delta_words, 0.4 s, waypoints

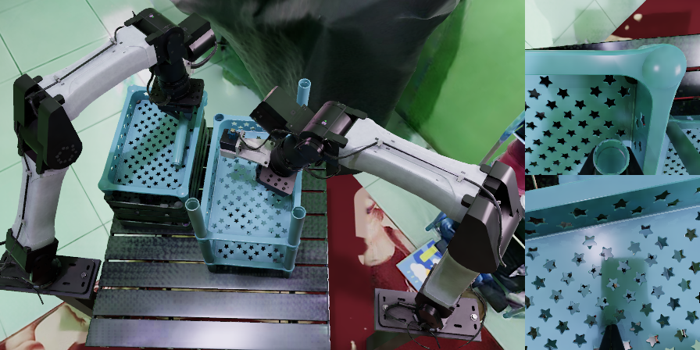R 1 759 405, -42 90 12, 27 0 96, 0. L -167 802 584, 3 100 1, 99 -3 -11, 20. Camera 950, 0 88 48, 100 -1 0

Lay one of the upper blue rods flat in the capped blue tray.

R right 18 down 22 near 11 tipnear 2 tipright 3 L left 10 down 5 near 9 tipnear 3 tipleft 3 close 20
